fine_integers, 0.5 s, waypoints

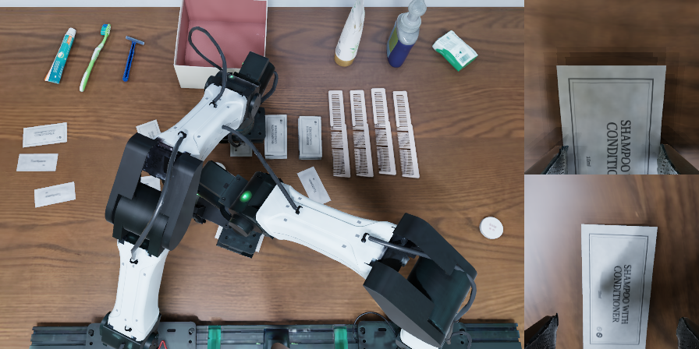R 206 70 51, 3 15 -99, 95 -31 -1, 61. L 420 73 19, 17 2 -99, 3 -100 -2, 46. Camera 30 35 891, 32 -1 -95, 0 -100 1
20571,6987,5102,-24577,-17802,-1753,6135,42006,7253,1878,-31125,-395,-2620,4602

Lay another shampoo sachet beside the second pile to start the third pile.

20575,6993,5102,-24573,-17794,-1780,6190,42425,7076,4909,-31336,-445,-3515,6436
